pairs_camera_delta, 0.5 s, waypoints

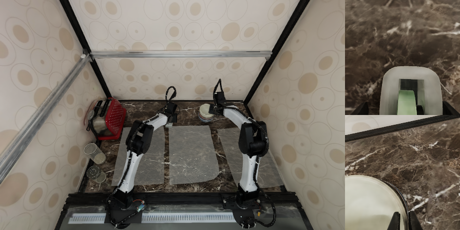R 303 -33 1025, 12 1 99, 97 19 -12, 8. L -30 21 1079, -1 2 100, 100 1 1, 79. Camera 881, 0 -63 -77

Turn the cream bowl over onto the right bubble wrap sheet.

R: position x=-3 y=-40 z=-56 rotation rx=-1.0 ry=-0.1 rz=-1.9 grip=-8 | L: position x=+19 y=-58 z=-103 rotation rx=+0.8 ry=+5.6 rz=+1.2 grip=-3
